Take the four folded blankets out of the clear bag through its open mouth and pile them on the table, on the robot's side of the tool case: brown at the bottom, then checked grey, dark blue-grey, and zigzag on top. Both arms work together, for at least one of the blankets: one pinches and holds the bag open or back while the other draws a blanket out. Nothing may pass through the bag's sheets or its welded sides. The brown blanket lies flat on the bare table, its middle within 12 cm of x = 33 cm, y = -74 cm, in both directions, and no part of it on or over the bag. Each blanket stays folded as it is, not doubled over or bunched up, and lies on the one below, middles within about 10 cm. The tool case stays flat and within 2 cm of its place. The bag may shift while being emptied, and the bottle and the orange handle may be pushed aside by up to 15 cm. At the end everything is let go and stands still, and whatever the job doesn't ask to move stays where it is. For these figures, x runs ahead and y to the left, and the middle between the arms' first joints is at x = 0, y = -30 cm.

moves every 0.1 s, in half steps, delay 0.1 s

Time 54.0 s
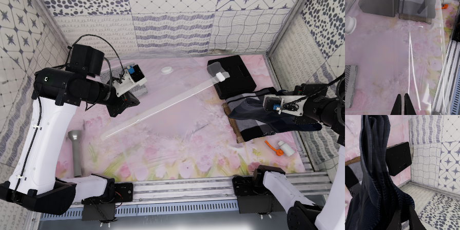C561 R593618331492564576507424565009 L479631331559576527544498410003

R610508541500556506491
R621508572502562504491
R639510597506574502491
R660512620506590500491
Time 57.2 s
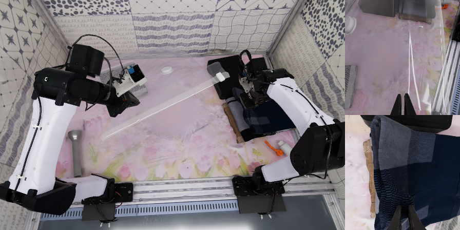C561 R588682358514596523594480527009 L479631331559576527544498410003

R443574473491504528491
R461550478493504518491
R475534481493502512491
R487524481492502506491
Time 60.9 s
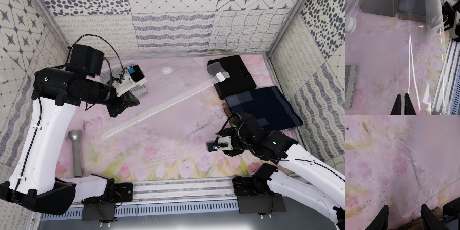C561 R545688319454581535469448580043 L479631331559576527544498410003

R326488530558456507500
R331480550547484516500
R329468568543502524500
R315456599538512532500
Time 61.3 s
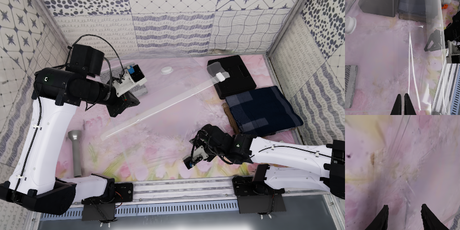C561 R522697320453581536448442562043 L479631331559576527544498410003

R308452615534516536500
R309454631530518536500
R313458637528518533500
R325464646527518529500
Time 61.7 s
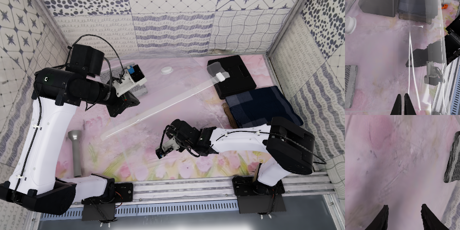C561 R494699336449573547455432558043 L479631331559576527544498410003

R336470652525518527500
R354478653521518523500
R367482648519516519500
R385488635517512515500
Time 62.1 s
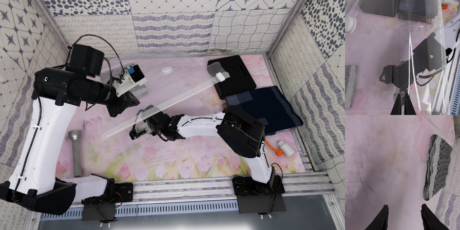C561 R468700358447564556467424556043 L479631331559576527544498410003

R402496623514510509500
R431506603510508504500
R450514588508506500500
R469520571506504498500
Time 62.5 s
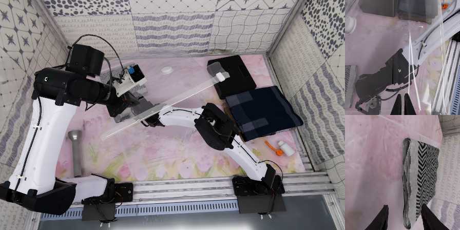C561 R454702376447559561474420554043 L479631331559576527544498410003

R475522563506500496500
R479522555
R481522551
R486518543
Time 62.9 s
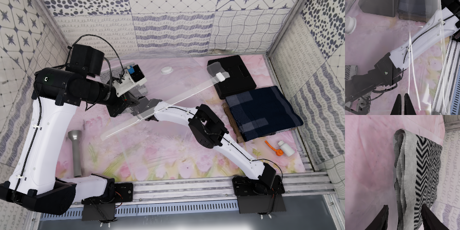C561 R450706384449559563474420554043 L479631331559576527544498410003

R486514535
R491510522
R495510514
R498510508
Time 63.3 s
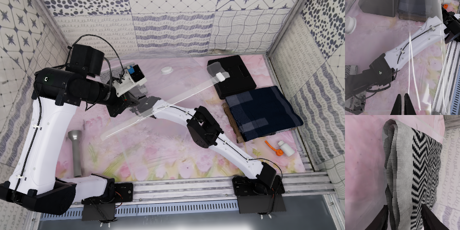C561 R449707388449558564474419553043 L479631331559576527544498410003

R498510506
R498508508
R498508508
R500510506
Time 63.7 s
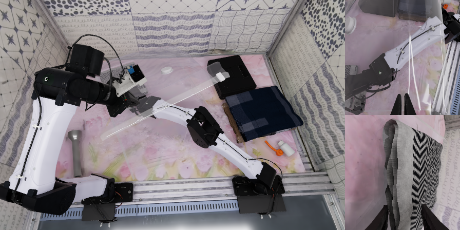C561 R448707388449558563474419553043 L479631331559576527544498410003

R500510504
R502508504
R502508504
R502508502
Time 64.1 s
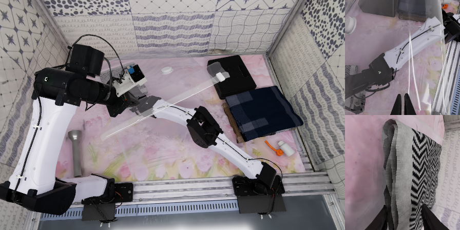C561 R448707389448557563473419552043 L479631331559576527544498410003

R502508500
R502508500
R502508498
R502508498
R502508498
R502508498
R502506498
R502506498
R502506500
R502506498498502500460
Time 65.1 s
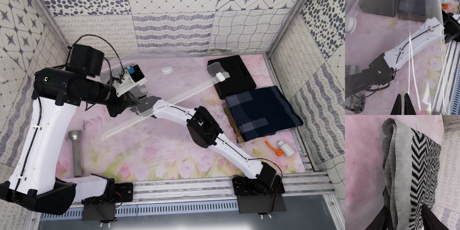C561 R448707389448557563473418551043 L479631331559576527544498410003

R502506498498502500460
R500498500500502500478
R502496500498502500487
R502498498498500500491
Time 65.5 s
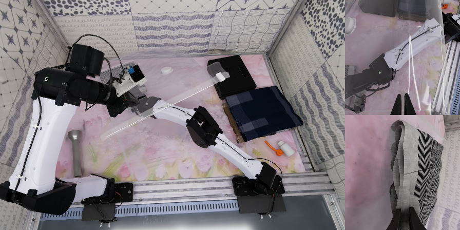C561 R448708389448557563473418551009 L479631331559576527544498410003

R502498498498500500491
R502498498498500500491
R519490481
R534484464
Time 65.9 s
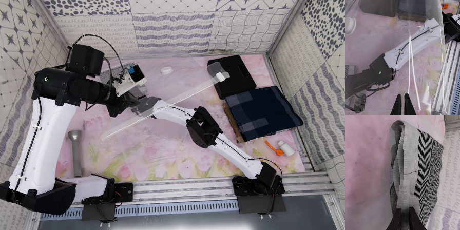C561 R448708389447556564474418551009 L479631331559576527544498410003

R555474441
R561462431496498498491
R566456421
R562446413
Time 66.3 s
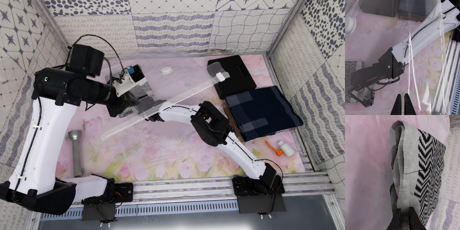C561 R460708380450561561471422555009 L479631331559576527544498410003

R569436401502496506491
R573424395504494508491
R584412388506494510491
R590402386507494512491
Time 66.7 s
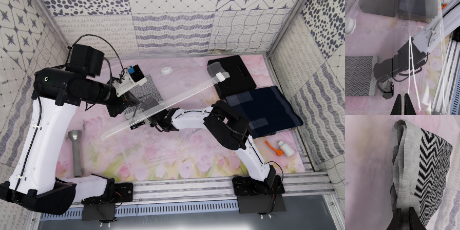C561 R478708362453568557465427558009 L479631331559576527544498410003

R592390388509494516491
R589378394511496523491
R585372404513496525491
R586374410511496525491
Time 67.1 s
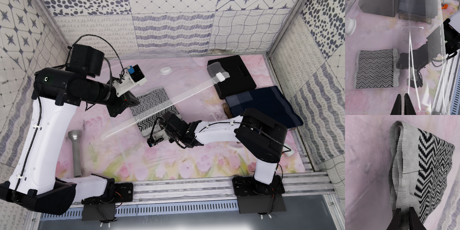C561 R499702341454572552460431560009 L479631331559576527544498410003

R582382420509496522491
R580390430507496518491
R579394436505496514491
R583398438503494512491
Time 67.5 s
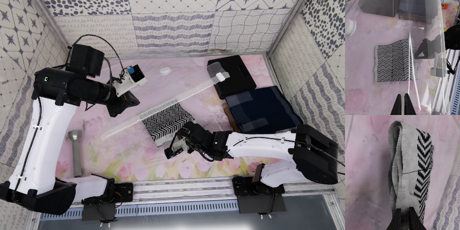C561 R514690327450571550460430559009 L479631331559576527544498410003

R589400438502492508491
R593404438500490506491
R591410438496488504491
R587412438494488502491
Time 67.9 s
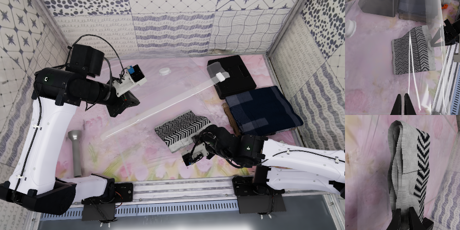C561 R531678318449572547458432560009 L479631331559576527544498410003

R577408444494488504491
R567402447496488508491
R554414457498488510491
R544424462500488510491
